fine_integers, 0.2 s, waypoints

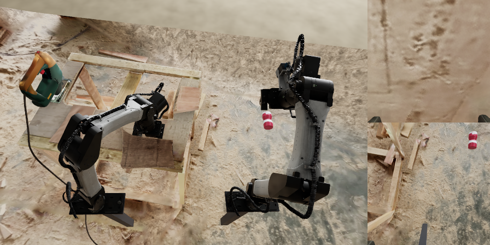R 276 -356 995, 48 -1 -88, -1 -100 1, 94. L 272 108 751, 5 1 -100, -14 -99 -1, 79. Camera -177 -20 1640, 50 -2 -87, -2 -100 1
27576,-35591,99540,30316,-133,7795,9400,27216,10793,75138,-31239,2270,-760,7886

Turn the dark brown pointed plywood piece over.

27571,-35581,99548,30320,-133,7801,9400,25648,11179,75132,-31177,2380,-255,7870
